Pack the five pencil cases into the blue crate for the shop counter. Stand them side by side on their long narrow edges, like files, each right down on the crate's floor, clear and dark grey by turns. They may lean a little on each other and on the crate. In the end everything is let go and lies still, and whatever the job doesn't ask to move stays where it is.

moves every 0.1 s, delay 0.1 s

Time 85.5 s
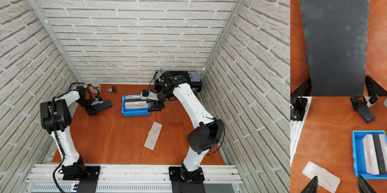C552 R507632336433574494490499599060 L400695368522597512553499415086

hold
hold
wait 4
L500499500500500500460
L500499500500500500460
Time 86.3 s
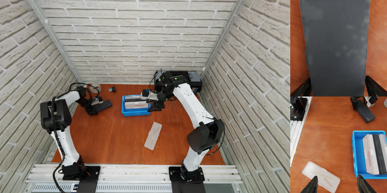C552 R507632336433574494490499599060 L400695368522597513553499415077

L500499500500500500460
L500499500500500500460
L500499500500500500460
hold
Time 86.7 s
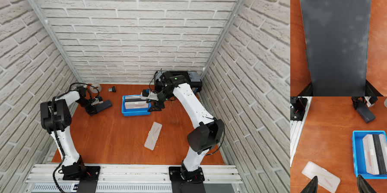C552 R507632336433574494490499599060 L400695368522597513553499415068

L500499499
L501499498499500500490
L501494494497499499490
L502488490495499499490
L502473492498499501490
L502459496501500503490
L500456501504500504490
L502446507509500506490
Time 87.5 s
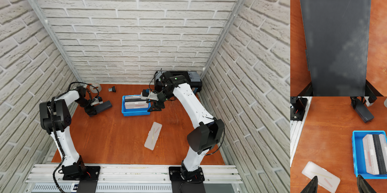C552 R507632336433574494490499599060 L401692365523597508553494416068

L504443508512500508490
L507442507513500510490
L506454506511500508490
L508457504513500509490
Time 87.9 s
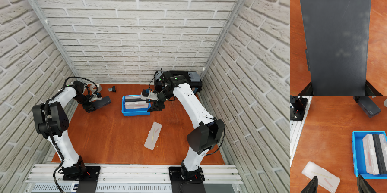C552 R507632336433574494490499599060 L403677367519597517552505415068

L511459503514500510490
L514457502516500511490
L520453503520501512490
L521453503523501512490
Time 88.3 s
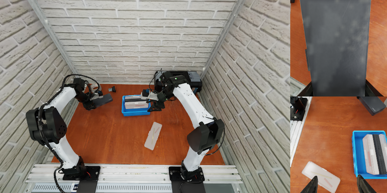C552 R507632336433574494490499599060 L408667365513595527549517414068

L517461504521500511490
L519464505524500511490
L522465507527500511490
L516472507522499509490
